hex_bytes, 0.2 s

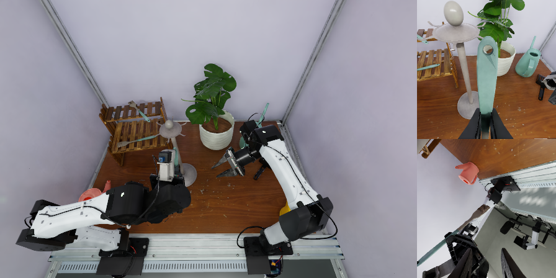R 25 574 306, -84 48 -24, 50 52 -69, 34. L -114 529 295, 16 38 91, 99 -5 -15, 11. Camera 892, -1 78 62, 100 1 0

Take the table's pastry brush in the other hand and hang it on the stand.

800800800800800800A0482A7CD80386C79D7ABFFF
